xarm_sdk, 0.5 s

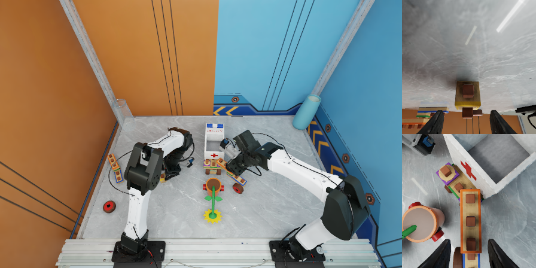R 307 -71 141, 35 34 -87, 73 -68 2, 45. L 317 237 49, -19 45 -87, -92 -39 0, 55. Camera -135 58 871, 65 1 -76, 0 -100 -1
right.set_servo_cartesian([306.8, -70.7, 141.2, 178.6, -29.2, 47.7])
right.set_gripper_position(404)
left.set_servo_cartesian([316.8, 236.6, 49.3, 179.8, 29.5, -67.2])
left.set_gripper_position(502)

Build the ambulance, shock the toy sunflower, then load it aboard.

right.set_servo_cartesian([306.7, -70.7, 141.1, 178.6, -29.2, 47.7])
right.set_gripper_position(413)
left.set_servo_cartesian([310.8, 248.1, 31.8, 179.1, 30.5, -67.1])
left.set_gripper_position(500)
